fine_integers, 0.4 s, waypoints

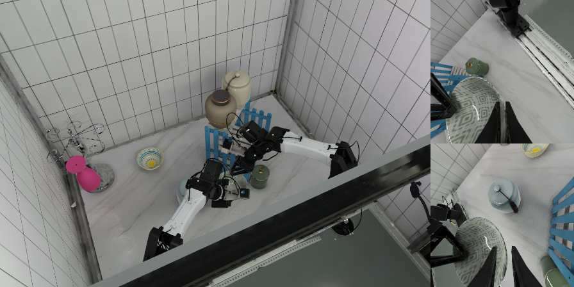R 259 -43 209, 12 64 -76, 71 -59 -38, 25. L 163 8 197, -2 -64 -77, -81 47 -36, 7. Camera -384 341 1333, 56 -26 -79, -43 -90 0
25877,-4348,20919,-23202,-9269,-4882,2472,16315,811,19685,12030,-23994,8496,717

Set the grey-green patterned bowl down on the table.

26294,-3588,19168,-23523,-9091,-4875,2376,16332,820,19687,12039,-23995,8501,0
